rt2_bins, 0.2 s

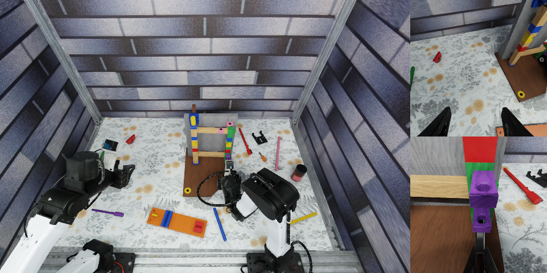R 368 -157 34, 94 1 -34, 2 -100 1, 9. L 258 226 262, 79 -25 -57, -30 -95 0, 60. Camera -122 -53 875, 64 0 -77, 0 -100 0

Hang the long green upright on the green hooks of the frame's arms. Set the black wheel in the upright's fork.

0 132 128 128 129 128 128 255 128 128 128 128 128 128 89
